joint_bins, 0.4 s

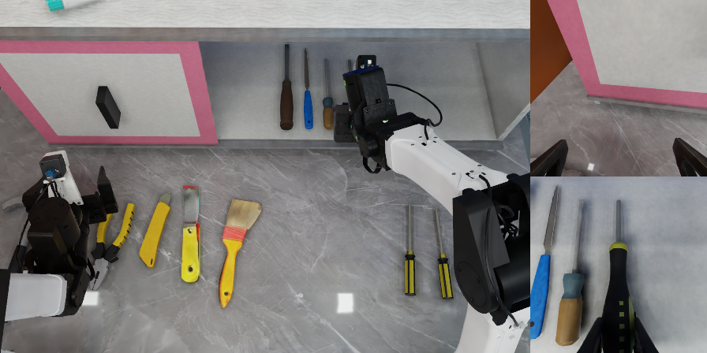R joints 19 114 77 -14 13 15, 493 -174 75, 64 -2 -77, -2 -100 1, 28. L joints -1 90 15 58 -13 -2, 361 339 84, 92 22 -34, 20 -98 -8, 96. Camera -1 -9 879, 42 1 -91, 0 -100 -1

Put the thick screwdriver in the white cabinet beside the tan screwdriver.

127 132 125 136 126 127 27 128 128 128 128 128 128 255
